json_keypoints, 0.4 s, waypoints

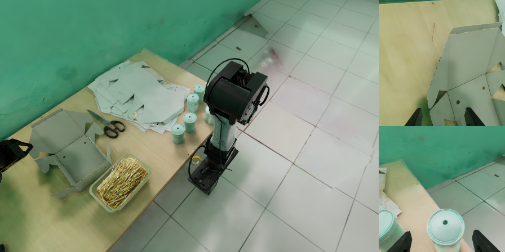R 154 -570 97, 83 -49 -26, -52 -85 -7, 69. L 497 108 104, 40 -52 -76, -38 -84 38, 48. Camera -116 4 711, 35 -43 -83, -78 -63 0
{"right": {"points": [54.0, -510.7, 128.6, 177.0, -531.8, 100.2, 130.3, -607.4, 93.8]}, "left": {"points": [449.6, 169.9, 195.1, 484.0, 78.9, 117.1, 510.3, 136.6, 91.3]}}

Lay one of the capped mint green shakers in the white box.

{"right": {"points": [56.4, -513.6, 126.7, 180.0, -534.8, 100.4, 133.8, -611.7, 98.5]}, "left": {"points": [449.7, 170.1, 195.1, 483.9, 78.6, 117.3, 510.6, 137.2, 91.1]}}
